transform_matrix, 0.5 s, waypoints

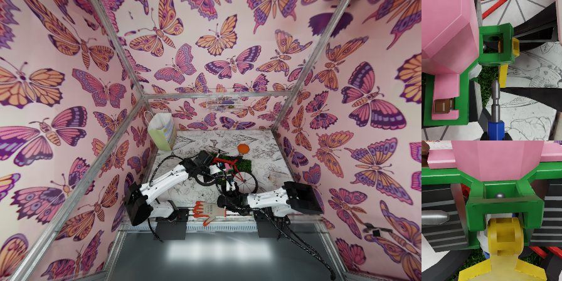R 176 -42 115, 92 15 -36, 16 -99 0, 56. L 183 31 175, 8 -57 -82, -99 -17 2, 10. Camera -116 49 883, 64 1 -77, 0 -100 -2
right matrix: 0.351 0.161 0.922 0.176 0.059 -0.987 0.150 -0.042 0.934 0.001 -0.356 0.115; gripper: 0.056
left matrix: 0.146 -0.986 0.080 0.183 -0.804 -0.166 -0.571 0.031 0.577 0.019 -0.817 0.175; gripper: 0.010

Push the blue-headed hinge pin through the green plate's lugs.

right matrix: 0.360 0.169 0.918 0.187 0.060 -0.986 0.158 -0.039 0.931 -0.002 -0.365 0.117; gripper: 0.015
left matrix: 0.145 -0.986 0.082 0.184 -0.803 -0.166 -0.573 0.031 0.578 0.018 -0.816 0.176; gripper: 0.000
